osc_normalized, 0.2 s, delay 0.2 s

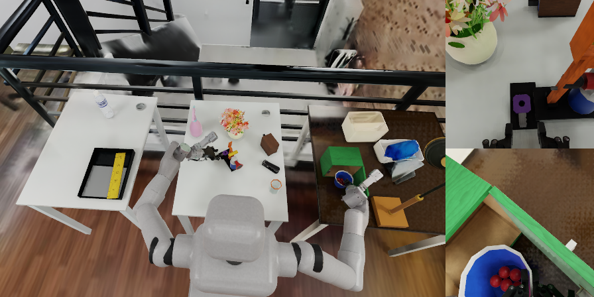R 424 -619 65, 58 -38 -72, -72 -65 -24, 4. L 586 92 52, 40 -66 -64, -85 -52 0, 31. Camera -130 26 1279, 52 3 -85, 5 -100 0

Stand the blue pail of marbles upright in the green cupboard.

[0.126, 0.000, -0.013, 0.000, 0.000, 0.000, 1.00, 0.000, 0.000, 0.000, 0.000, 0.000, 0.000, 0.15]
